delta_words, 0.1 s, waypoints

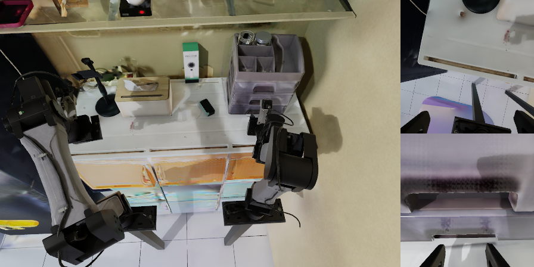R 233 755 544, 1 39 92, 100 2 -2, 46. L -340 576 346, -11 91 39, 96 0 27, 92. Camera 779, 0 85 52, 100 0 0

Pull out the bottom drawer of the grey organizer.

R down 6 near 4 tipnear 2 ccw 1 tipright 1 close 1 L tipaway 0 open 1
